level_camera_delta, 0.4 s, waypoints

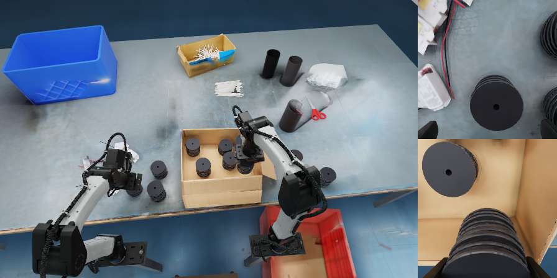R 152 837 436, -1 100 0, 100 1 8, 68. L -344 900 371, -3 95 30, 100 6 -7, 93. Camera 996, 0 84 55, 100 0 0

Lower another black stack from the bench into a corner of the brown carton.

R495506501499501498459 L507516498495503494501
